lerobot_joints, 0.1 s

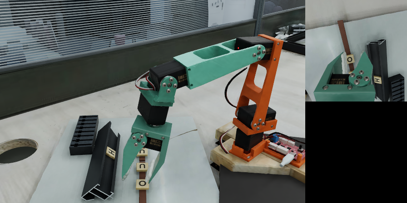R joints -34 -9 15 65 -20, 149 101 55, 19 9 -98, 98 8 20, 21. Camera 53 400 298, 21 -88 -42, -97 -23 -1
{"j1.pos": -33.6, "j2.pos": -9.2, "j3.pos": 15.0, "j4.pos": 65.5, "j5.pos": -20.3, "grip.pos": 25}

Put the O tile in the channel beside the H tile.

{"j1.pos": -35.5, "j2.pos": -6.4, "j3.pos": 12.6, "j4.pos": 68.5, "j5.pos": -17.0, "grip.pos": 25}
